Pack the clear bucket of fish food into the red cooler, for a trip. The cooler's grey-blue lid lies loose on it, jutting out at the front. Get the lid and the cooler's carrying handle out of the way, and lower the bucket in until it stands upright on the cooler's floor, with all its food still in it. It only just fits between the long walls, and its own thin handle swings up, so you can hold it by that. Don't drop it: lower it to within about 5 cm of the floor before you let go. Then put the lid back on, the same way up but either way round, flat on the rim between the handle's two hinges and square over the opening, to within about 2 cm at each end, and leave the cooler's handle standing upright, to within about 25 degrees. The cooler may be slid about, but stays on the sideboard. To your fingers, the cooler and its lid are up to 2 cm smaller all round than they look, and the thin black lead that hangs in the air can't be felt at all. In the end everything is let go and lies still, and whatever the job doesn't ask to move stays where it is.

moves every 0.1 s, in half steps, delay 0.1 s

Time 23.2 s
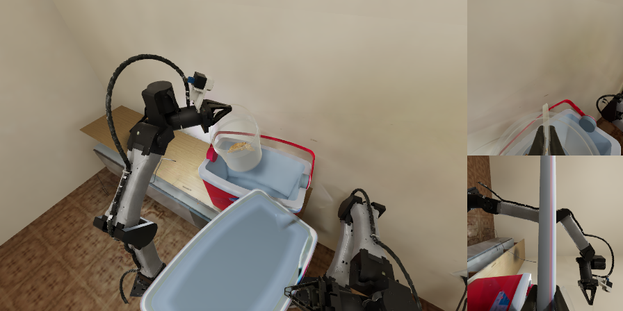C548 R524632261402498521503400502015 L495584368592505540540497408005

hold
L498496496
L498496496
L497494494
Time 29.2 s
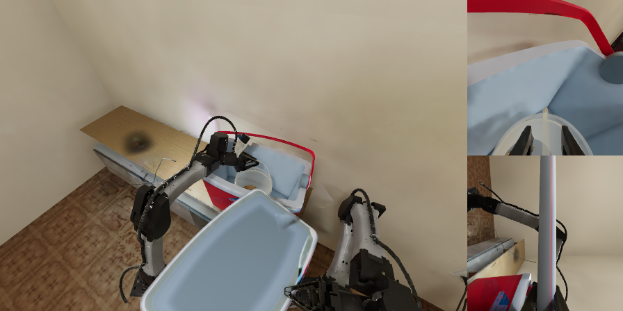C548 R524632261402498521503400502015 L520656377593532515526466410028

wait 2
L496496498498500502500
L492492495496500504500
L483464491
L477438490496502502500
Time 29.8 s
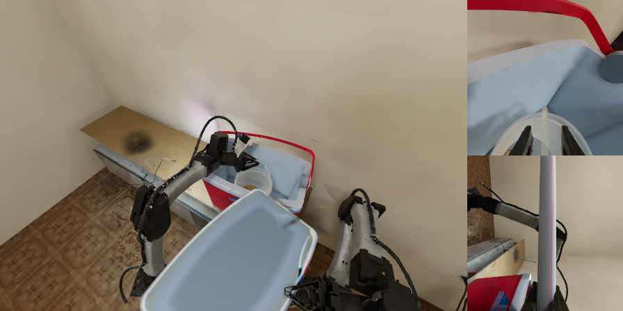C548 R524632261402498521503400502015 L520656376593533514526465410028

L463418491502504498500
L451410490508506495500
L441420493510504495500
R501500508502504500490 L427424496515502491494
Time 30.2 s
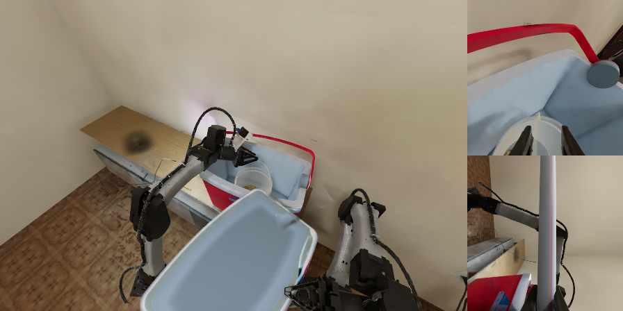C548 R524632261402498521503400502015 L517647376594532513524467409028

R501498514502508498490 L419420495521504488494
R502498522502512498490 L411422494525504486495
R502498520502512498490 L431442492519504490500
R503498530502518498490 L431456494517504490494
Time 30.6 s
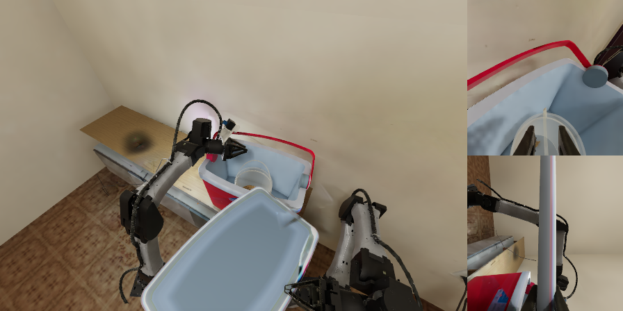C548 R524631263403498523502400502015 L506638379595526515522474406023

R501496540502522498490 L428460498519504490494
R503492552502528498490 L414458501521502488500
R502496542502522500490 L428458500517502490500
R501496540502522500490 L432460504519502490494
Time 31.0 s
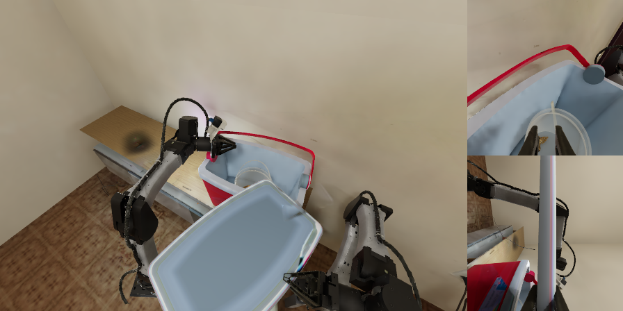C548 R524629269406498534502400502015 L495634381596521517522479405018

R501494540502524498490 L433464510519502492494
R500490548500526500490 L421466519521500490500
R501492534500520500490 L433470518517498492500
R499496534500520500490 L436478526517498492500
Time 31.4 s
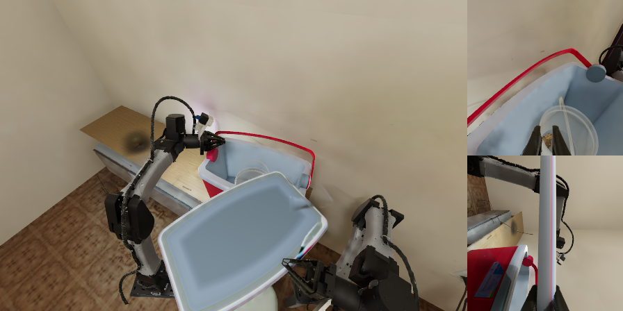C548 R524628276412498547503400501015 L485631385597516520522485404012

R499494536500520498490 L441490533516500495500
R498490544500526500490 L434498546516498495500
R499492534500520500490 L441502541512498495500
R498496528500518500490 L439506541510496495494
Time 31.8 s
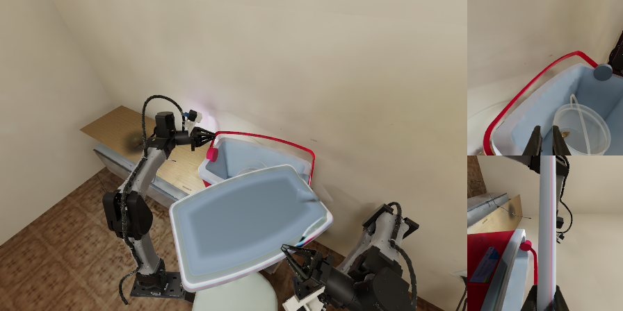C548 R525626284420498560503400501015 L476630391597512522524491403012

R497494530498518500490 L442502543512496495494
R497490536498522502490 L432500552514496495500
R499492532498518502490 L444500543512496495500
R499494536498524504490 L459514540508496497496
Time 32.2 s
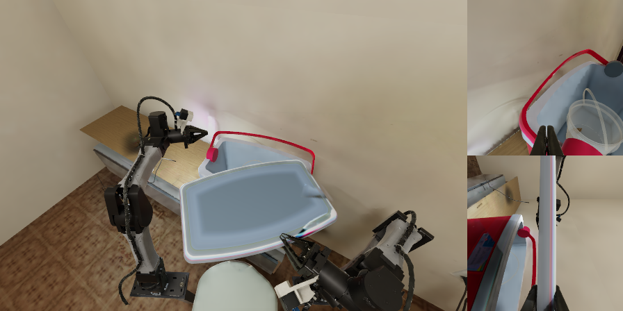C548 R525625290428499570502400500015 L467632398596509526526495404003

R496490547497530506490 L477524536506498497500
R491486561497540506490 L489526531
R488484567497544508490 L496526524498498498500
R472484565497544512490 L501518514
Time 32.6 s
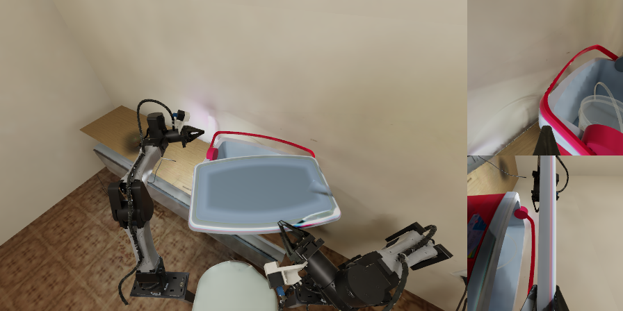C548 R525624299444499583501400499015 L463637404596507527527498404000

R459484564497544514490 L503514508
R443488557497540514490 L501516508496500498500
R436490552499536514490 L505524508494500499500
R444490545499530516490 L505526508492500499500
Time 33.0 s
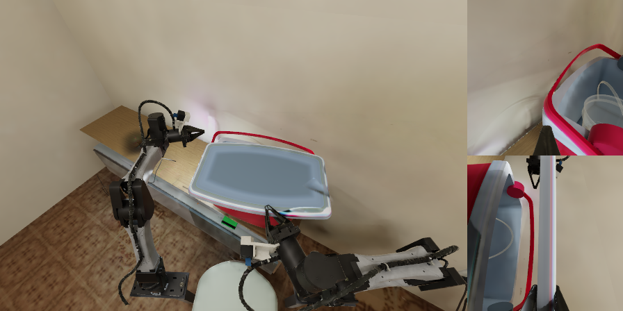C548 R515625309467499594499400499015 L463637405596506527527501404000

R452500544499528516490 L509526507490500499500
R458504546499526516490 L509526507490500499500
R461510541499522514490 L507526507490500499500
R479532538499514512490 L507528507490500499500
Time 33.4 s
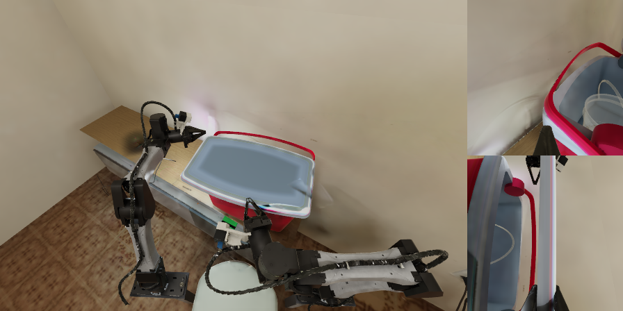C548 R504628317480499598500400499015 L465639406596506526526501404000

R497550534499506510490 L507530507490498499500
R513562535499500512490 L509530507490500499500
R515576533497498508490 L511532509490500501500
R513570535497494506490 L511532511492498501500
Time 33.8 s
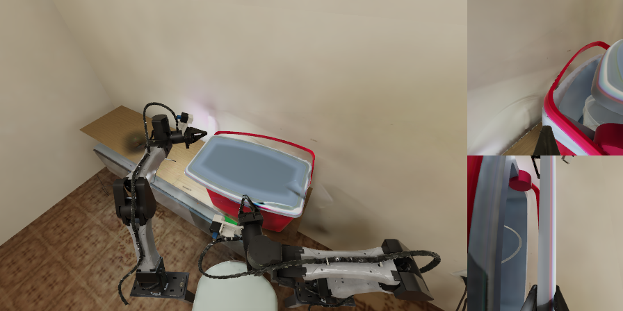C548 R503637323487499599500400499015 L466641406597506525525501403000

R513556537497492506490 L509530511492498501500
R516538541499492508490 L509528509494498501500
R518524541499494506490 L509528511494498501500
R512508525501494510490 L505528512494496501500
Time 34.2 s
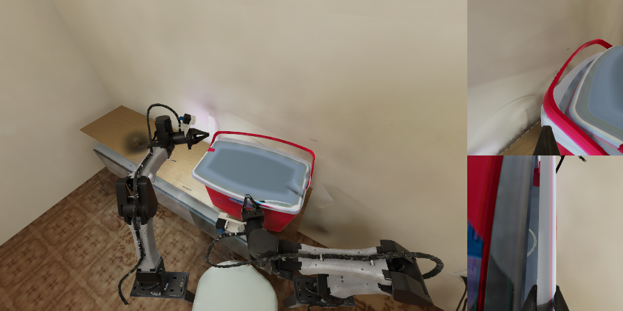C548 R506646331486502599497400501015 L468643407597506524524500403000

R512500521501494510490 L505528512492496501500
R514500519501496510490 L503528510492496501500
R518498521501496510490 L503526510492496501500
R519496516501498510490 L503526510492496501500
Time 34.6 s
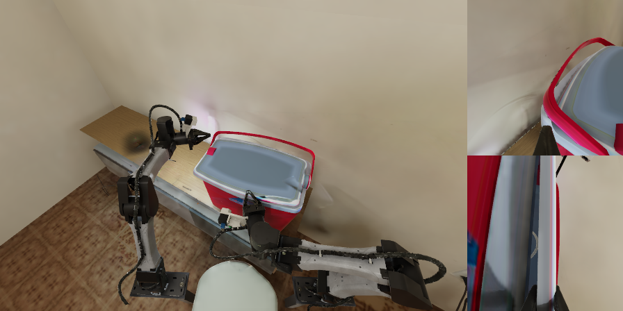C548 R507648335485502599497400502015 L469644407597506523523500403000

R517498511501498510490 L503528510492496501500
R517500507501500510490 L505528510492496501500
R517506509501500510490 L505530512492496501500
R519506506501502510490 L503528510490496501500
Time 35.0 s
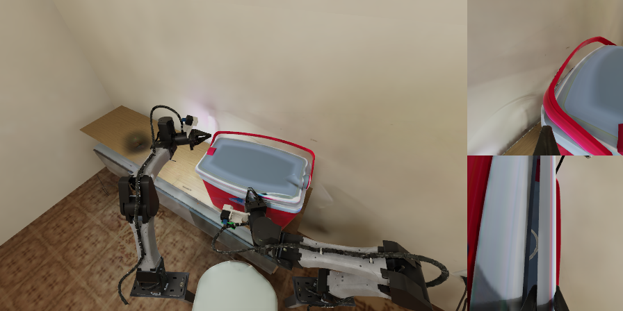C548 R508648338485503599498400502015 L470645407597506523523501403000

R518506504501502508490 L503528510490496501500
R520508502501504506490 L501528510490496501500
R518506500501504506490 L501524508490496501500
R518506500500504504490 L501524508492496501500
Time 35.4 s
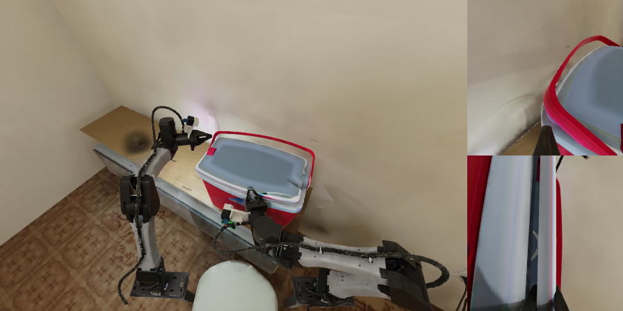C548 R508649339484502599500400502015 L470646408597506522522500403000

R518504500500504504490 L501520508492496501500
R518504500500504504490 L499520508492496501500
R518504500500504504490 L499520508492496501500
R518504500500504504490 L499520508492496501500
R518504500500506504490 L499516506492496501500
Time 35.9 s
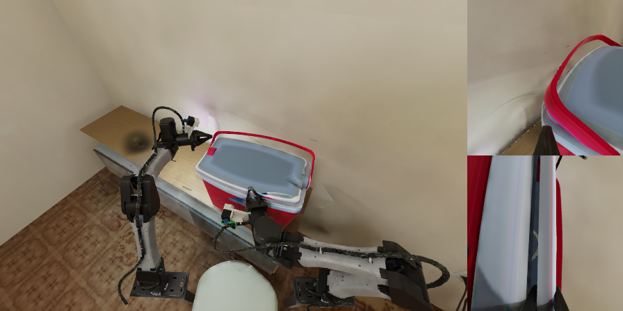C548 R509649338483502599500400502015 L470647408597507523523500403000

R516504501500506504490 L498514504494496501500
R514504503500506502490 L500508502494498499500
R510506503
R498504498
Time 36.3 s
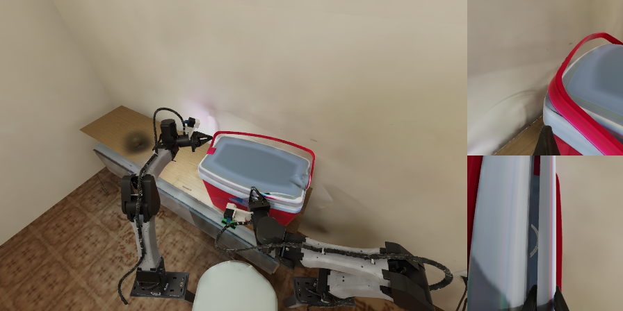C548 R511649339486501599502400502015 L470650409597508524524496403000

R494504499 L500494498
R494504499 L500496498
R494504499
R494504499
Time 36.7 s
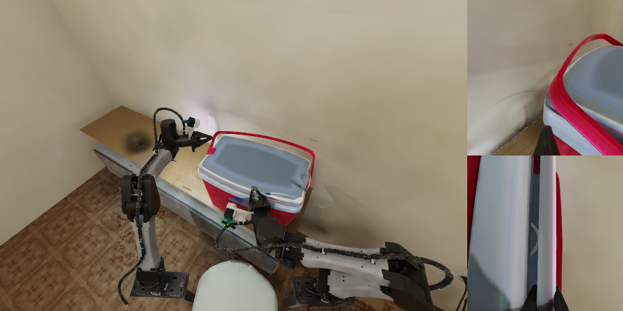C548 R511649339487501599502400502015 L470649409597507524524496403000

R494504499
R496504498
R496502500
R496502500
R496502500
R496502500
R496502500
R496502500
R496502500
R496502500
R496502500
R496502500
R496502500
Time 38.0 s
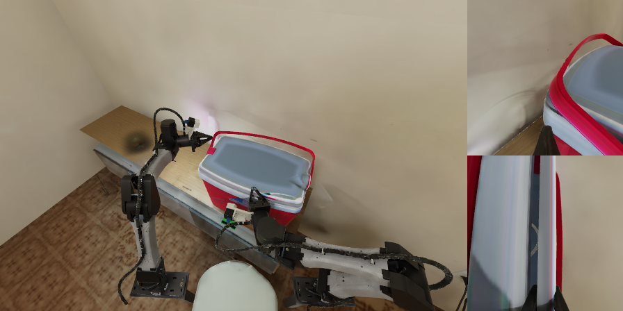C548 R511649339487501599502400502015 L470650409597507524524496403000

R494502501
R492502501
R492502501
R492502499
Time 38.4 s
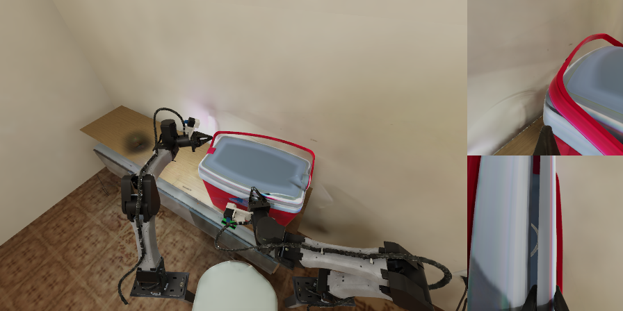C548 R511649339487501599503400502015 L470650409597507524524496403000

R494502501
R494502501
R496502500
R494502501
R496502500
R496502500
R496502498
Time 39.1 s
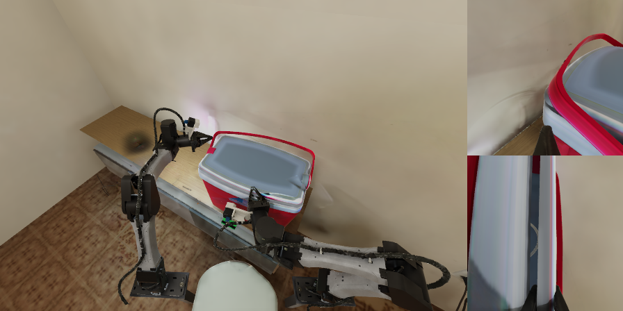C548 R511649339488501599503400502015 L470650409597507524524496403000

R496502498
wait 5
L506500499
L512502499500504500500
R498502500500500498514 L526504500500508500500
L540506501498514500500
R502502498500502498509 L549504504498516500500
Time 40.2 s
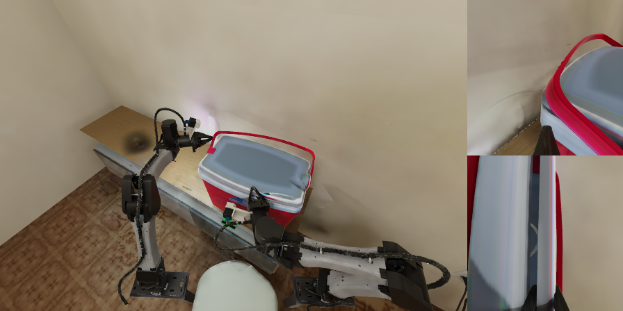C548 R510648339487501599503400501021 L472649408597507522522496403000

R510512495500506496500 L551510510496516502500
R517516483500510496500 L548504500494516501500
R519516468500512496500 L547492492494516501500
R521518446500514496505 L534470477496514500500
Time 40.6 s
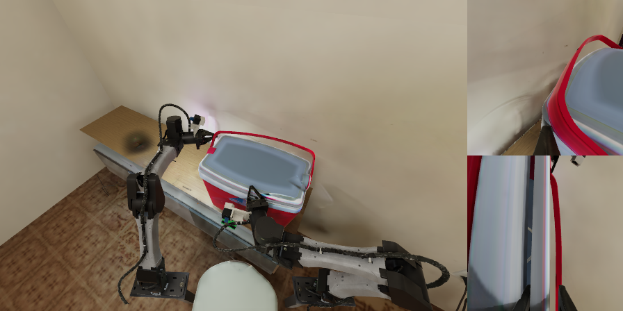C548 R509648338485501599503400501025 L476648410598508519519495402000

R526514431500518498505 L529448467500516500500
R527498423500518504511 L524436454504516498500
R531488421503518508508 L519428442506516497500
R531484439503514510507 L512428429506516497500
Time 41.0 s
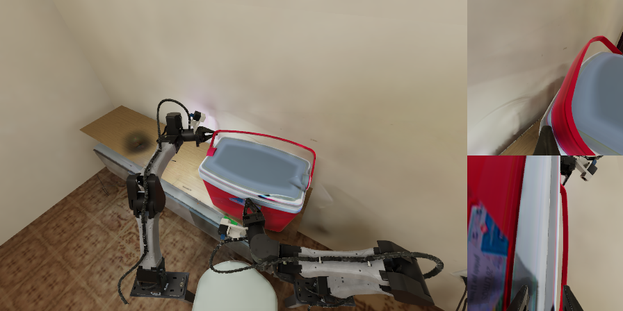C548 R506652326482503598497400502035 L477644409598509518519493402000

R528482455501512512500 L507418415508516497500
R532484481501514512500 L500420406510516495500
R534484493501514510500 L495430402510516495500
R534482499501514512500 L492448406506516495500
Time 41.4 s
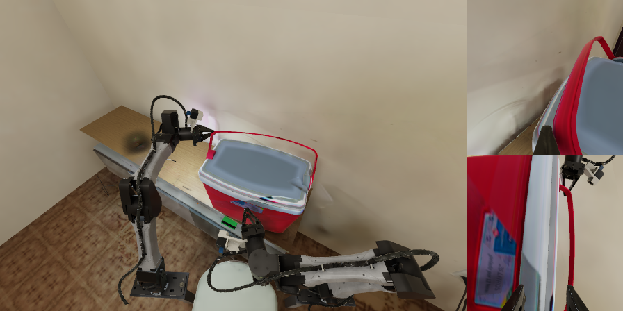C548 R505653319481503598497400502039 L476636402598510518519494402000

R532480499501514512500 L490458413506514495500
R532480499501514512500 L490470437502512496500
R532480499501512512500 L492478459500510496500
R526482500503510512500 L470482479500502496500
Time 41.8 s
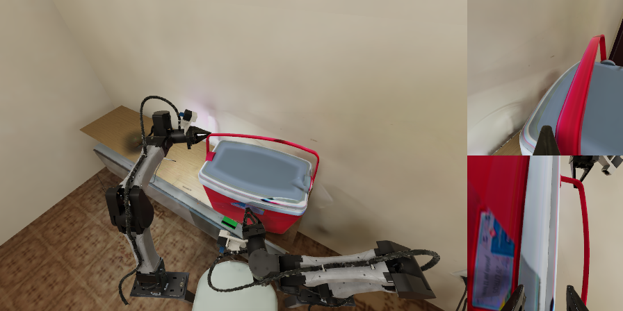C548 R506652319483503598498400502039 L473630393598509519519497402000

R518488500503508508500 L442484485498492496500
R510498499 L420482479500484496500
L404476480502476498500
L421478487504480498500
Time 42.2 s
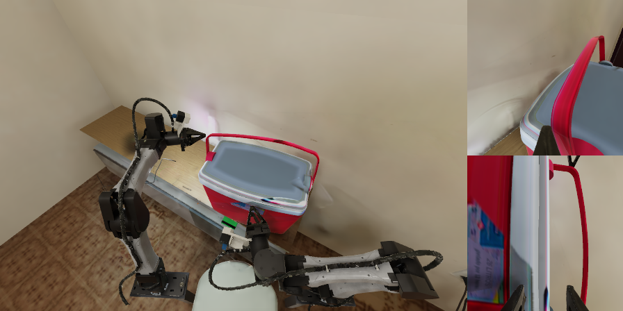C548 R509650319487501599503400501039 L465630391597508524524495403000

L443482493504486500500
R496502500 L472494498500492500500
R496502500 L486502501
R496502500 L492502501
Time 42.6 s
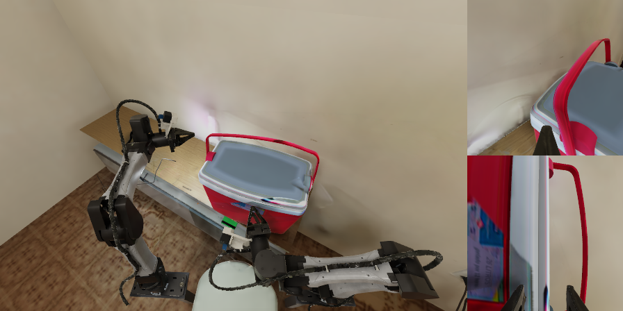C548 R509650319487500599503400501039 L457627389595507531531497405000

R496504500 L492500501
R496504500 L492498501
R496504500 L492500501
R496502500 L492498501
L494498501
